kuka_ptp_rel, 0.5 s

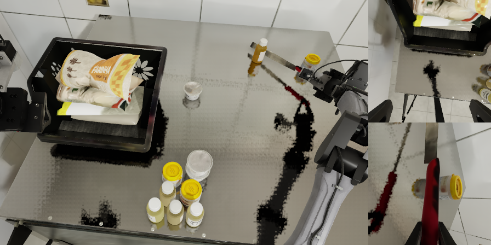R joints -31 156 134 -12 -26 -86, 634 -532 64, 86 -1 -51, 47 -37 80, 19. L joints 13 76 98 -85 6 12, 269 277 308, 44 1 -90, 0 -100 -1, 92. Camera -18 -3 702, 58 -5 -81, -2 -100 5

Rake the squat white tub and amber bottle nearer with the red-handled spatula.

R: PTP_REL {A1 -0.73, A2 -11.97, A3 -22.89, A4 6.49, A5 -7.60, A6 -6.92}
R: GRIP(0.0)
